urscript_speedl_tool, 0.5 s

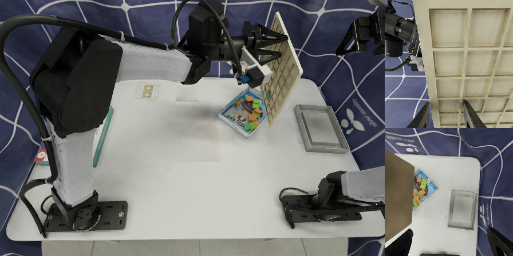R 392 267 400, -4 89 46, 100 1 7, 92. L 214 277 423, 100 -6 1, 6 100 6, 39. Camera 571, 2 83 56, 100 -3 0

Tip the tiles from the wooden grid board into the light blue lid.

speedl(in_tool([0.000, 0.000, 0.000, 0.00, 0.00, 0.00]), a=5) # right
rq_move(0) # right
speedl(in_tool([-0.008, 0.006, 0.030, -0.30, -0.02, -0.12]), a=5) # left
rq_move(255) # left
